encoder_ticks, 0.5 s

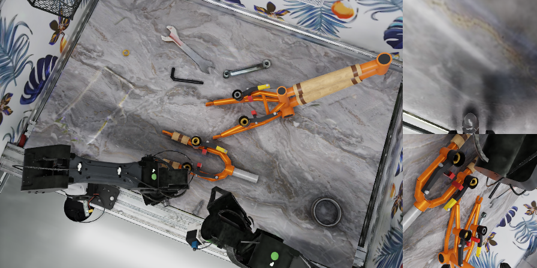R joints 85 53 65 -66 29 -72, 103 -93 254, 52 46 -72, 35 66 67, 39. L joints -68 87 44 -43 11 -111, 64 69 21, -15 -13 -98, 68 -74 -1, 23. Camera 15 -73 1181, 23 8 -97, 35 -94 0
3010,2655,2787,1297,2377,1229,39,1277,3033,2550,1553,2171,787,23

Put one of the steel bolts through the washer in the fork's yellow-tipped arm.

3018,2641,2781,1307,2390,1237,40,1278,3038,2542,1572,2170,787,23
